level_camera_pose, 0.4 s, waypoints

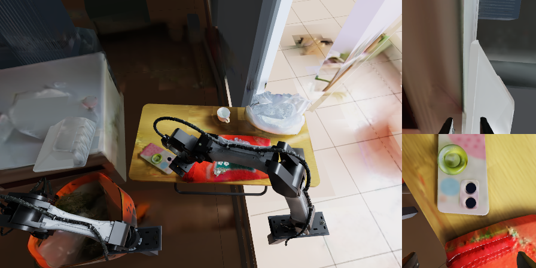R -94 868 397, -38 90 24, 54 0 84, 92. L -663 948 342, -14 10 99, -6 -99 9, 26. Camera 968, -2 86 51, 100 2 0
R477717349462590524554500584092 L334737336486510599494401509026

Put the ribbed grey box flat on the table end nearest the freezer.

R459723359459587526553500585093 L335737337488506599498400506026
